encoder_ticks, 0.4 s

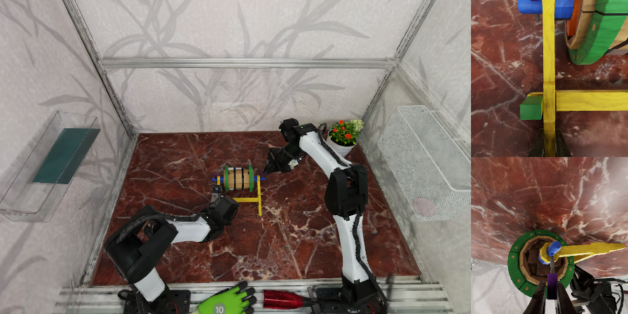R joints 16 135 124 -72 -35 88, 433 -69 103, -7 58 -81, -93 -33 -15, 10. L joints -43 96 37 3 -28 -34, 312 121 22, 69 0 -72, 1 -100 1, 10. Camera -124 66 885, 63 -1 -78, -1 -100 1
2236,3584,3456,1232,1653,3049,10,1561,3137,2468,2085,1726,1659,10

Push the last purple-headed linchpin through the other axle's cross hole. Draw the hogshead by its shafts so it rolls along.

2240,3578,3449,1238,1654,3054,4,1561,3137,2468,2085,1726,1659,4
